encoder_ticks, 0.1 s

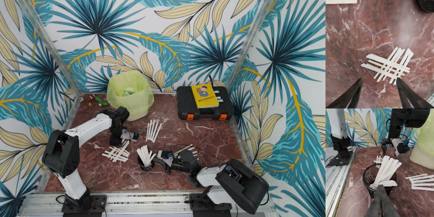R joints 42 77 6 58 -31 -10, 174 -36 106, 27 94 -22, 96 -27 3, 0. L joints -24 104 77 -62 -1 71, 302 169 65, -1 2 -100, -100 9 1, 74. Camera -95 -62 877, 62 -2 -79, -2 -100 1
2523,2925,2115,2706,1695,1931,0,1773,3229,2922,1338,2041,2851,74

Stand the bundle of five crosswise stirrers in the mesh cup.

2522,2933,2112,2677,1695,1929,0,1775,3247,2947,1337,2047,2819,75
